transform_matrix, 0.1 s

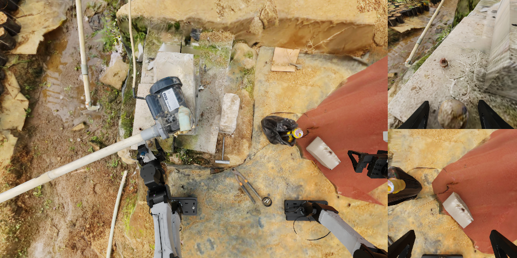R 271 -352 302, 45 0 -89, 1 -100 0, 95. L 300 418 106, 83 32 -46, 35 -94 0, 63. Camera 299 206 945, 8 2 -100, 0 -100 -2
right matrix: 0.893 0.008 0.449 0.271 0.008 -1.000 0.002 -0.352 0.449 0.002 -0.893 0.302; gripper: 0.095
left matrix: 0.435 0.354 0.828 0.300 0.161 -0.935 0.315 0.418 0.886 -0.004 -0.463 0.106; gripper: 0.063

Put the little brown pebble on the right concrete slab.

left matrix: 0.450 0.348 0.823 0.301 0.174 -0.938 0.301 0.417 0.876 0.007 -0.483 0.104; gripper: 0.024
